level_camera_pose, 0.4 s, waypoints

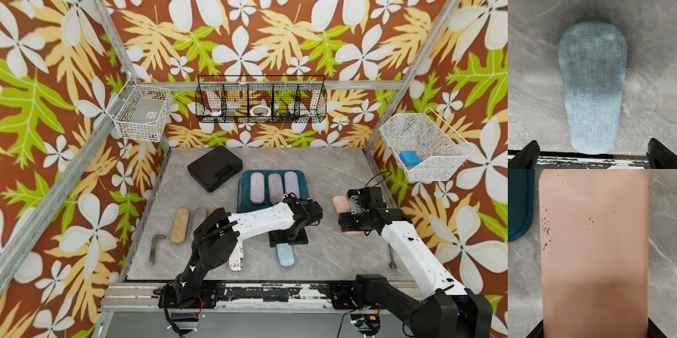R 360 758 353, -2 92 39, 100 0 6, 67. L 114 787 286, -1 100 0, 100 1 9, 88. Camera 864, -1 77 64, 100 1 0
R590689338498592539600500506067 L528697322499600500600501509088

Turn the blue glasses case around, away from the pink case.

R590689338498592539600500506051 L528712321499600499600501510088
